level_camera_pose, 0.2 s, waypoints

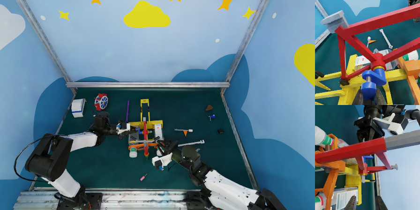R 13 712 323, -76 20 61, 3 -94 34, 25. L -123 745 420, 95 26 17, 8 33 -94, 15. Camera 871, 0 78 63, 100 0 0
R503678331424520561503406534025 L469686355595526517508533406015

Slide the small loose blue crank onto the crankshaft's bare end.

R508673336426521564510409541025 L469686355595526518508533406000
